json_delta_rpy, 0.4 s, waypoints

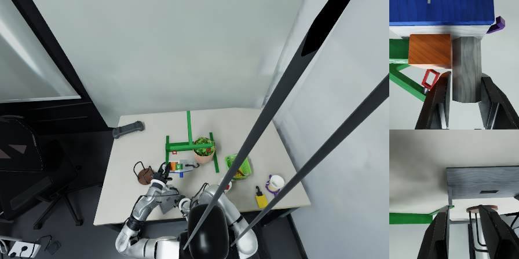R 249 120 49, 56 39 -73, -54 84 4, 29. L 344 159 261, 95 -31 -4, 27 86 -43, 24. Camera -59 41 1023, 62 -3 -78, -6 -100 -1

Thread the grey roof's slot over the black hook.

{"right": {"position": {"x": 8.7, "y": -5.1, "z": 0.6}, "rotation": {"roll": -0.7, "pitch": -1.4, "yaw": -0.6}, "grip": 0.34}, "left": {"position": {"x": 0.0, "y": 0.1, "z": 0.1}, "rotation": {"roll": 0.1, "pitch": 0.0, "yaw": 0.0}, "grip": 0.00}}
